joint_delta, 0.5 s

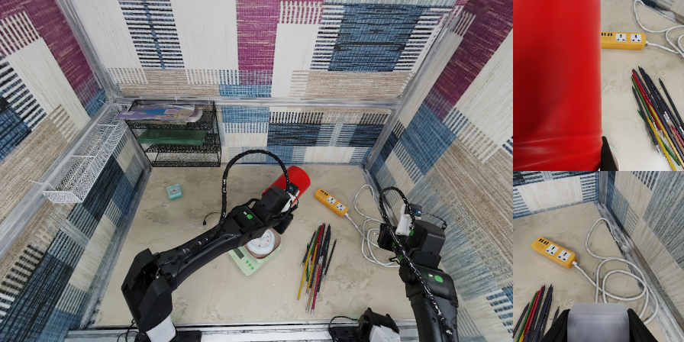R joints -18 42 46 -36 1 1, 257 -395 236, 79 -29 -54, -34 -94 0, 49. L joints -51 99 87 -29 -7 -2, 332 -63 218, 55 -50 -67, -70 -72 -4, 7. Camera -70 57 872, 67 -4 -74, -3 -100 2

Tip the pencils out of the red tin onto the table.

R500500500500500500458 L518439539163350707493
